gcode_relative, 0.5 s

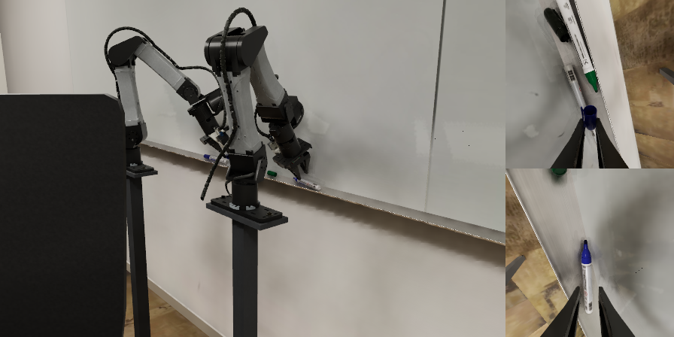R 279 -229 38, 56 7 -82, 81 -23 54, 26. L 263 119 50, 45 -19 -87, -83 27 -48, 17. Camera -624 -1083 330, 63 75 -22, 77 -64 0

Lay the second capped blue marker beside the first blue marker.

T1 G91 G1 X7.1 Y2.2 Z-11.3 A-0.7 B2.7 C0.0 S25.2
T2 G91 G1 X0.0 Y0.0 Z0.0 A0.0 B0.0 C0.0 S0.0
